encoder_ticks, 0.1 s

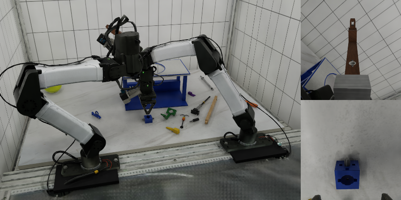R joints 55 127 109 -71 0 -35, 250 50 67, 1 1 -100, 100 -1 1, 60. L joints -73 50 45 6 -74 -51, 219 140 361, 100 1 0, 1 -61 79, 24. Camera -759 259 685, 85 -19 -49, -22 -98 0
2676,3492,3291,1236,2053,1655,60,1219,2616,2563,2116,1202,1463,24

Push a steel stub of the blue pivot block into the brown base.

2680,3501,3241,1289,2054,1663,60,1219,2616,2563,2116,1202,1463,0
